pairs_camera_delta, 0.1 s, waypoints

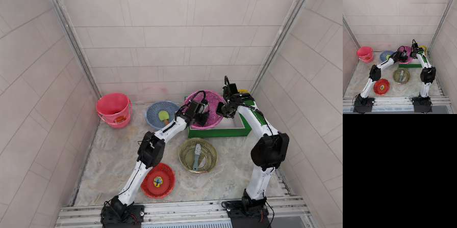R 295 0 928, -6 27 96, -94 -35 4, 12. L 212 23 988, 64 1 77, -71 -38 59, 26. Camera 909, 1 -65 -76

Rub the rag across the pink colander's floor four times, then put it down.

R: position x=-8 y=+11 z=-34 rotation rx=+5.4 ry=-3.3 rz=+1.6 grip=-12 | L: position x=-5 y=-67 z=+14 rotation rx=+21.5 ry=-3.9 rz=-5.9 grip=-26
